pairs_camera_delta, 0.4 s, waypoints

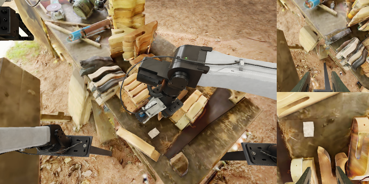R 81 69 480, -9 55 83, -61 -69 39, 43. L -347 -168 382, 2 -1 100, 100 1 -2, 38. Camera 556, -2 -48 -88

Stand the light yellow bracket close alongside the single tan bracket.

R: position x=-48 y=+31 z=-56 rotation rx=+1.6 ry=+11.9 rz=+34.4 grip=+23 | L: position x=+0 y=+0 z=+0 rotation rx=+0.0 ry=+0.0 rz=+0.1 grip=-1
